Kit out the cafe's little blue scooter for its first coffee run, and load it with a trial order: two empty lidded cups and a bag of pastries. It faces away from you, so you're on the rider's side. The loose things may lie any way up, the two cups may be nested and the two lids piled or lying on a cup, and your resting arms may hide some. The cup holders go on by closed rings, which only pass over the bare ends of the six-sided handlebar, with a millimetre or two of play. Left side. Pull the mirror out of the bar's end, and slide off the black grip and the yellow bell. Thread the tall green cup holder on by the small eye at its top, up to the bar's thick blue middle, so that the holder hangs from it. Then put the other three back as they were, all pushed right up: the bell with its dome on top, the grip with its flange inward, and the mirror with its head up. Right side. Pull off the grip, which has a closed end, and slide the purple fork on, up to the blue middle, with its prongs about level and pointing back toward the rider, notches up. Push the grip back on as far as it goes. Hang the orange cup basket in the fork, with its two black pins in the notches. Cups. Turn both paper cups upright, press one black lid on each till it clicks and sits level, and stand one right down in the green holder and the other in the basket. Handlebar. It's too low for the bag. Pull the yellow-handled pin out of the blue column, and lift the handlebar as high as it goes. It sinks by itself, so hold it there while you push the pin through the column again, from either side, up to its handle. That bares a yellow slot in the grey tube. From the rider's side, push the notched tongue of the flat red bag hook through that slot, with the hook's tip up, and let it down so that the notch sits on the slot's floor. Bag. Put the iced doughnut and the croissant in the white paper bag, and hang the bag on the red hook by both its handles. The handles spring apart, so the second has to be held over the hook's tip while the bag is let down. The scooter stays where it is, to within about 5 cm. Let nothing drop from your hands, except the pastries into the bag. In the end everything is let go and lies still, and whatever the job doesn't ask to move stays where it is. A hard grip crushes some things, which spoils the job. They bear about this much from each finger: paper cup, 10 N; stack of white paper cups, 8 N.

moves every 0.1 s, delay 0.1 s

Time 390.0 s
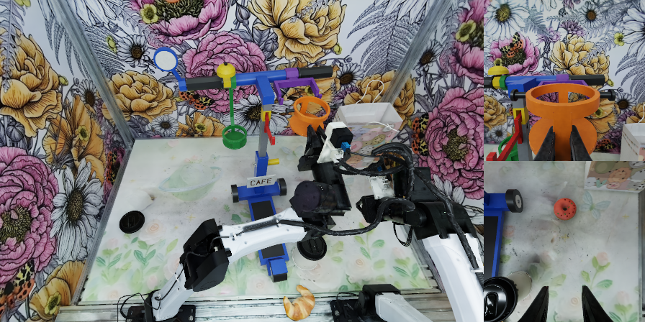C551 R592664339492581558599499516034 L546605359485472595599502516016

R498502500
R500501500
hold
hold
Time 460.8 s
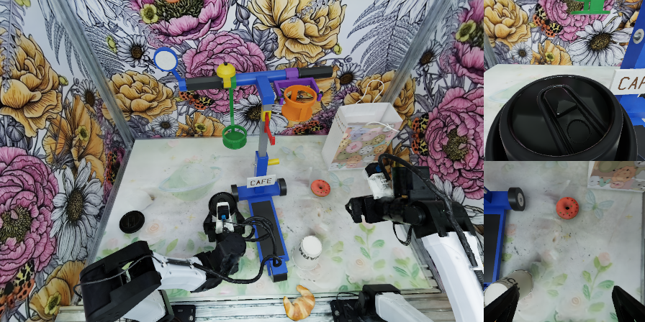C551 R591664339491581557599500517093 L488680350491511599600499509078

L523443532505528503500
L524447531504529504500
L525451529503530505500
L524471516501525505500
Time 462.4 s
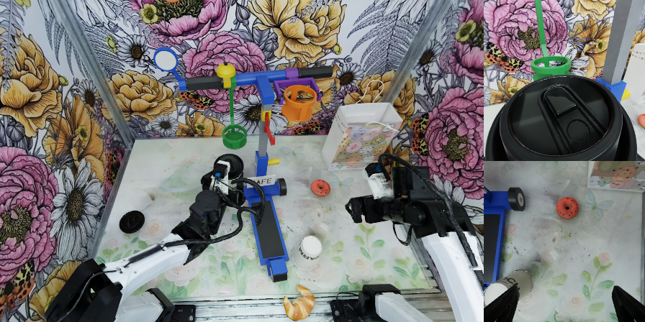C551 R591664339491581557599500517093 L494657365525505597597502475078

hold
hold
hold
L499502500
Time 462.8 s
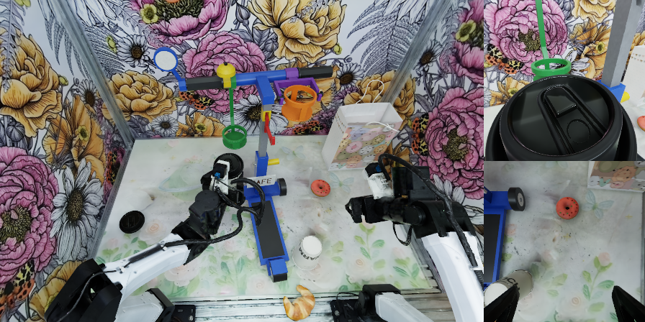C551 R591664339491581557599500517093 L494656365525504597597501475078

L500484507
L501466515
L503448522
L503441525
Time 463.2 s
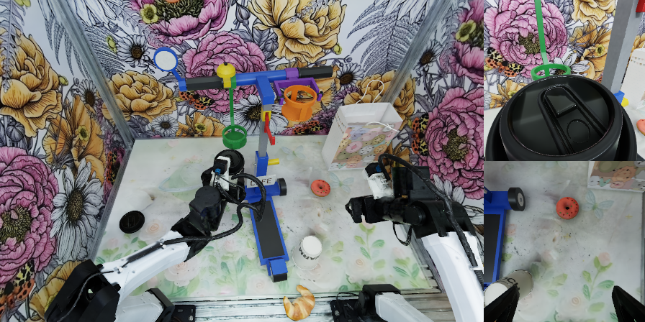C551 R591664339491581557599500517093 L495646368524501597597500476078

L504454528496501503500
L507470532493501506500
L508489539492501507500
L508498542492502506500
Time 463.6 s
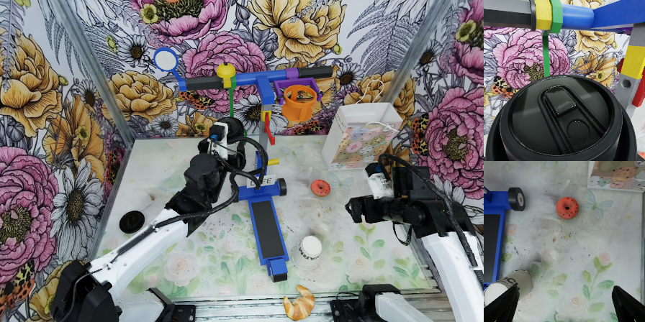C551 R591664339491581557599500517093 L495626378524497597597498476078

L506507533493502505500
L506509531494502504500
L506507529496502503500
L506504531497502502500
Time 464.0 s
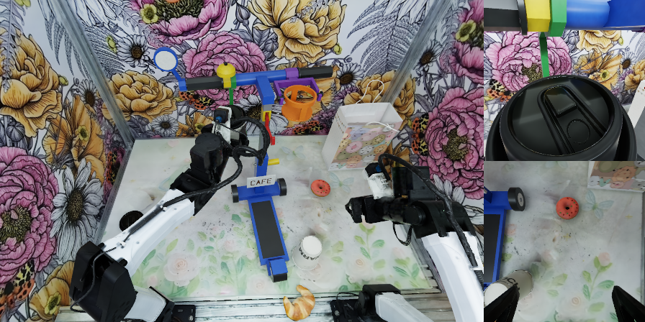C551 R591664339491581557599500517093 L497627388524502597597500476078

L504505523497501502500
L503505518497501502500
L503504516
L502503518
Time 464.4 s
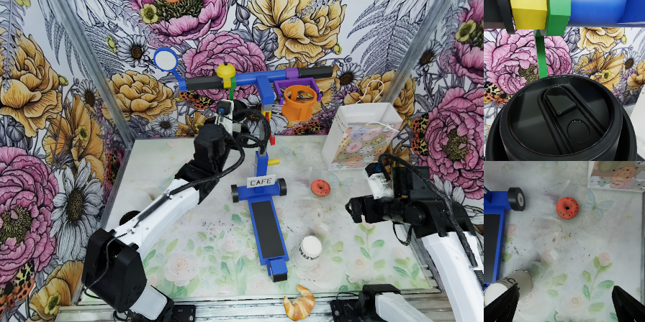C551 R591664339491581557599500517093 L497627394525503597597500475078

L502505518
L502507516
L501506515
L501505515
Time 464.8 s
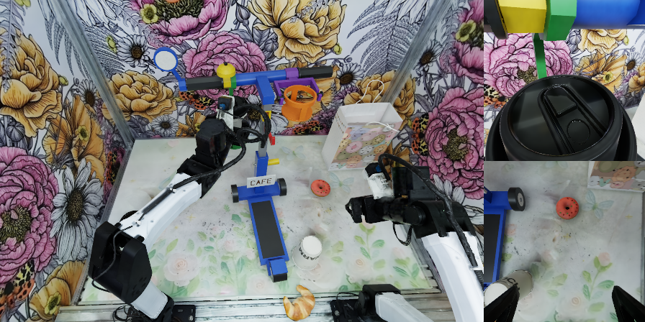C551 R591664339491581557599500517093 L498627397525503597597500475078

L501504515
L501505512
L501507509
L500507507
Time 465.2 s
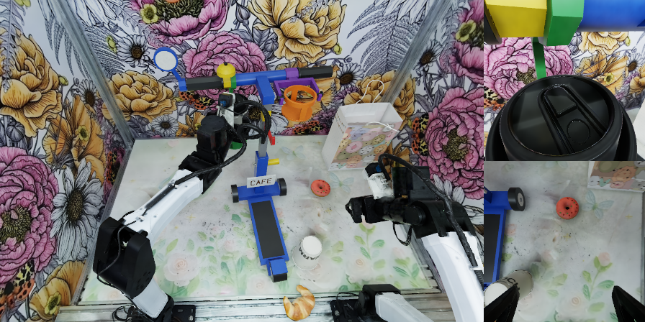C551 R591664339491581557599500517093 L498626399525503597597500475078

L499506507
L500506507
L499506507
L500506505
L500505503
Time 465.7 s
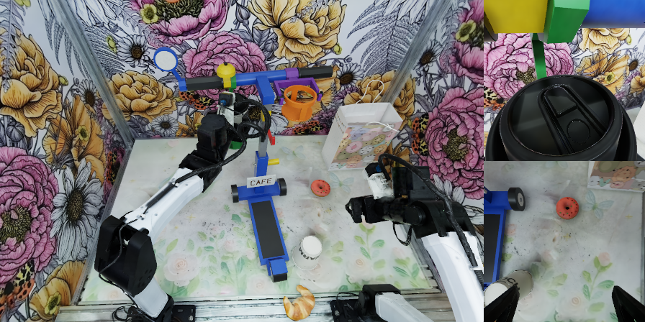C551 R591664339491581557599500517093 L498627401525505597597501475078

hold
hold
hold
hold
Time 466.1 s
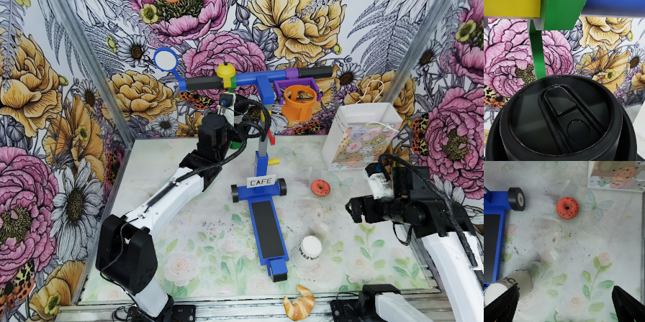C551 R591664339491581557599500517093 L498628401525506597597501475078

L500508501499500500500
L500516503497500500500
L500517503497500500500
L500522503496500500500
L501523502496500500500
L501524502495500500500
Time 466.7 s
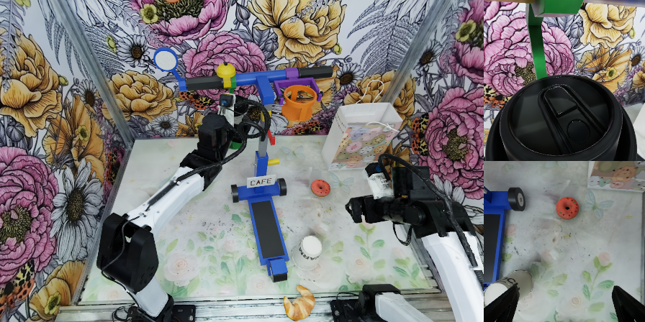C551 R591664339491581557599500517093 L498631402525508597597501475078

L501524502495500500500
L500520501496500500500
L500521501496500500500
L500522501496500499500
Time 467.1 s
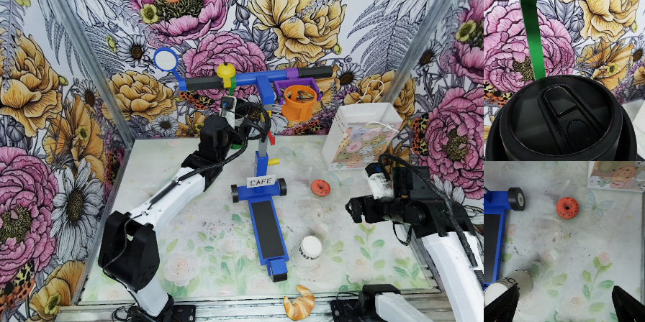C551 R591664339491581557599500517093 L498633403525509596597502475078

L500524501495500500500
L500525501495500500500
L501524501495500500500
L501524501495500500500
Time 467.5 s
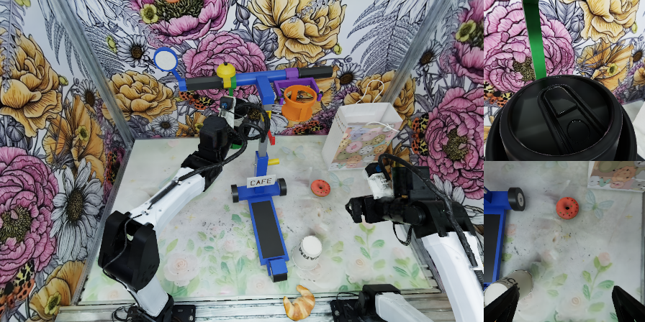C551 R591664339491581557599500517093 L498633403525509596597501475078

L501524500494500501500
L501524500494500501500
L501524500494500501500
L501524500494500501500
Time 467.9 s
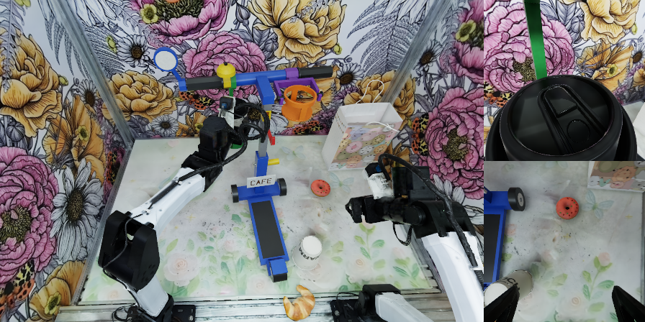C551 R591664339491581557599500517093 L498633403525508597597500475078

L501523500494500502500
L501523500493500503500
L501522500493500504500
L501520500494500504500
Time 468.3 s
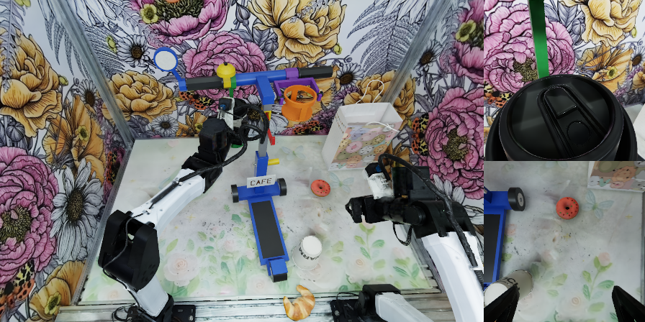C551 R591664339491581557599500517093 L498634403525506597597498475078

L502519500494500504500
L502518500495501503500
L502498500
L500479499506500497500
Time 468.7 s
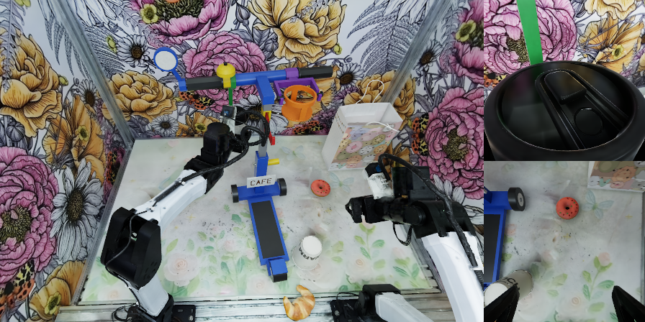C551 R591664339491581557599500517093 L498648403524522594597501475077

L500466499510500496500
L500466499510500496500
L499467499509500496500
L499468499509500496500
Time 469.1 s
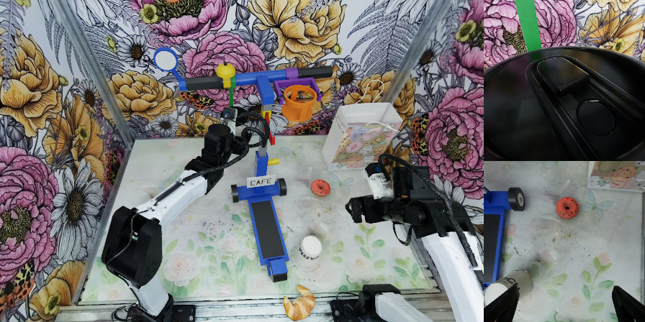C551 R591664339491581557599500517093 L498647403524521595597501475077

L499471499508500496500
L499477498506500497500
L500487499503500498500
L500496500
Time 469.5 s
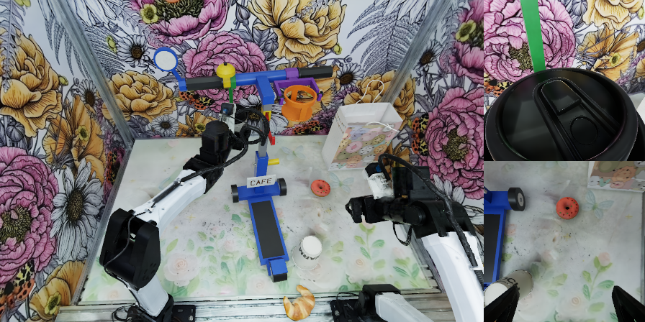C551 R591664339491581557599500517093 L498639403525513596597500475077

L500502500
L500504500
L500504500
R489507493500501500500 L500504500499500501517
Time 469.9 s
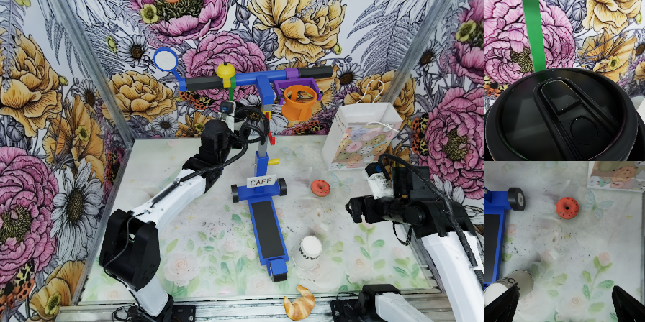C551 R591664339491581557599500517093 L498639403525513596597500475077

R478515485500502501500 L500504500499500500517
R470522478500504501500 L500504500499500500510
R480520482499507501500 L500504500
R484520486499510501500 L497502490
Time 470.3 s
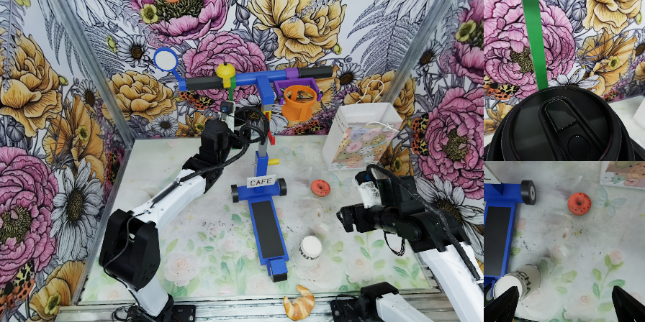C551 R582668332487581557598500522093 L498639403525513596597500475094

R483521486499512500500 L494501481
R476526481499511500500 L491500472
R484522486500511500500 L492501476
R489521486501514500495 L494504476
